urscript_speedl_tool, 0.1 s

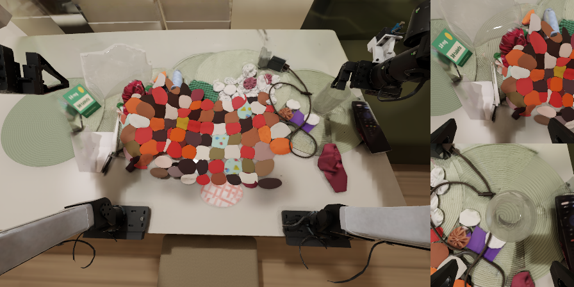R 393 382 314, 10 91 41, 97 0 -24, 95. L -358 251 226, 0 89 46, 100 2 -3, 95. Camera 559, -1 94 35, 100 1 0

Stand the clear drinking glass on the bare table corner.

speedl(in_tool([0.011, 0.008, 0.032, -0.02, 0.00, 0.04]), a=5) # right
rq_move(0) # right
speedl(in_tool([0.000, 0.000, 0.000, 0.00, 0.00, 0.00]), a=5) # left
rq_move(0) # left
